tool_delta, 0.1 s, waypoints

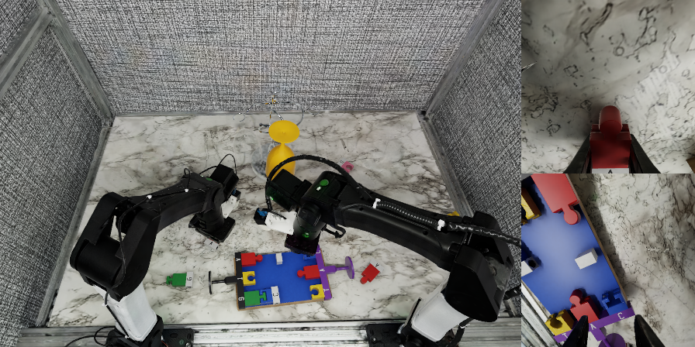R 90 724 296, -9 100 4, 31 -2 95, 40. L -124 827 358, 0 100 -1, 87 -1 -49, 29. Camera 844, 0 82 57, 100 0 0

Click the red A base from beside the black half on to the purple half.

R453556486497505532501 L503510470500500500471
